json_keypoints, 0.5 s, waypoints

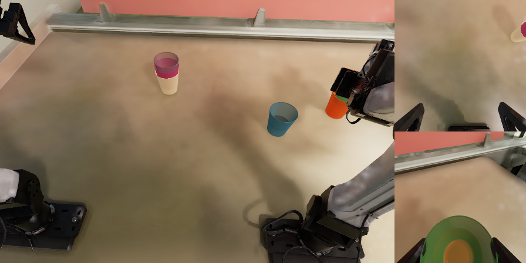R 395 -482 136, 83 -36 -41, -40 -92 -1, 78. L 271 353 307, 44 0 -90, 1 -100 0, 95. Camera -142 -65 562, 61 4 -79, 7 -100 0
{"right": {"points": [295.1, -438.7, 185.9, 415.0, -437.5, 136.5, 375.6, -527.3, 135.9]}, "left": {"points": [217.8, 352.9, 414.6, 271.5, 296.0, 307.1, 270.2, 410.6, 306.9]}}

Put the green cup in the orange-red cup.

{"right": {"points": [296.3, -437.4, 150.5, 414.8, -440.5, 102.8, 380.2, -521.1, 102.8]}}
